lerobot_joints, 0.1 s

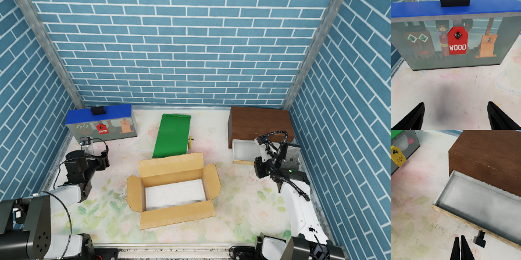R joints -13 62 42 -25 -22 -25, 316 -315 153, 71 21 -68, 33 -94 6, 0. L joints 7 79 24 31 0 0, 378 348 105, 90 10 -41, 11 -99 0, 75. Camera -132 -48 875, 64 -2 -77, -1 -100 2
{"right_j1.pos": -13.1, "right_j2.pos": 62.2, "right_j3.pos": 42.0, "right_j4.pos": -25.5, "right_j5.pos": -21.8, "right_j6.pos": -25.5, "right_grip.pos": 0, "left_j1.pos": 6.8, "left_j2.pos": 78.9, "left_j3.pos": 23.8, "left_j4.pos": 31.2, "left_j5.pos": -0.1, "left_j6.pos": 0.4, "left_grip.pos": 80}

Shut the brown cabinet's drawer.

{"right_j1.pos": -16.9, "right_j2.pos": 55.5, "right_j3.pos": 33.0, "right_j4.pos": -16.7, "right_j5.pos": -18.3, "right_j6.pos": -20.0, "right_grip.pos": 0, "left_j1.pos": 6.8, "left_j2.pos": 78.9, "left_j3.pos": 23.8, "left_j4.pos": 31.2, "left_j5.pos": -0.1, "left_j6.pos": 0.4, "left_grip.pos": 80}
